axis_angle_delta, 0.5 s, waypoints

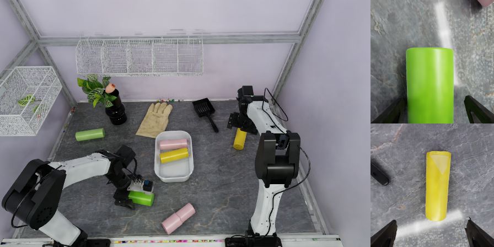R 456 -322 114, 28 -10 -96, -33 -94 0, 80. L 181 132 22, -24 -36 -90, -97 19 18, 80. Camera -126 -67 871, 63 0 -77, -1 -100 -1

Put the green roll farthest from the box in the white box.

right position: 0.0 0.0 0.0; rotation: -0.63 -0.08 -0.77 0.1; gripper: 8.0
left position: 0.6 -0.9 -1.2; rotation: -0.41 -0.77 0.49 1.7; gripper: 0.1
